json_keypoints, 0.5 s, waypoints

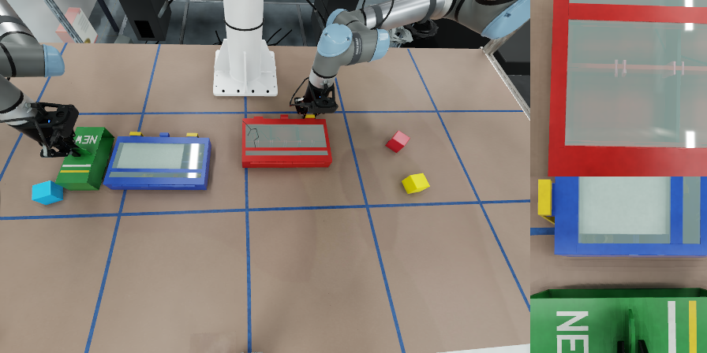R 414 -529 83, 0 0 -100, 100 -2 0, 15. L 259 233 42, -2 0 -100, -2 -100 0, 37. Camera 803 7 704, -41 7 -91, 5 100 5
{"right": {"points": [414.8, -528.5, 203.2, 396.5, -528.6, 83.2, 431.9, -529.4, 83.1]}, "left": {"points": [261.4, 233.2, 161.9, 258.8, 205.1, 41.9, 259.7, 261.8, 42.0]}}

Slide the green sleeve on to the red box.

{"right": {"points": [414.9, -528.0, 228.8, 404.4, -528.2, 108.9, 424.4, -528.6, 108.8]}, "left": {"points": [261.3, 233.2, 161.9, 258.9, 223.5, 41.9, 259.3, 243.6, 41.9]}}
